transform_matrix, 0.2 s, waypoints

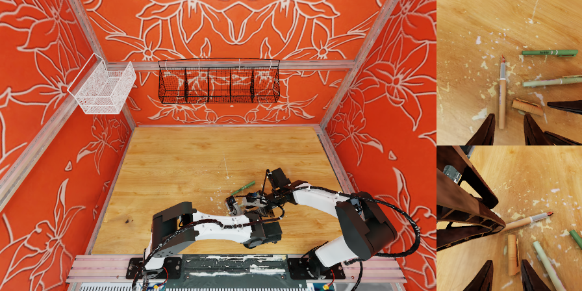R 198 -68 55, -13 75 -64, 99 15 -3, 32. L 171 -12 71, 66 15 -73, 40 -90 17, 33. Camera -131 54 877, 64 1 -77, 0 -100 -1
right matrix: -0.068 0.989 -0.133 0.198 0.642 0.145 0.753 -0.068 0.764 -0.034 -0.645 0.055; gripper: 0.032
left matrix: 0.635 0.399 0.661 0.171 0.405 -0.901 0.154 -0.012 0.657 0.170 -0.734 0.071; gripper: 0.033

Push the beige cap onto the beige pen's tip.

right matrix: -0.099 0.986 -0.131 0.202 0.614 0.165 0.772 -0.065 0.783 -0.004 -0.622 0.059; gripper: 0.033
left matrix: 0.643 0.410 0.647 0.167 0.385 -0.903 0.190 -0.004 0.662 0.127 -0.739 0.062
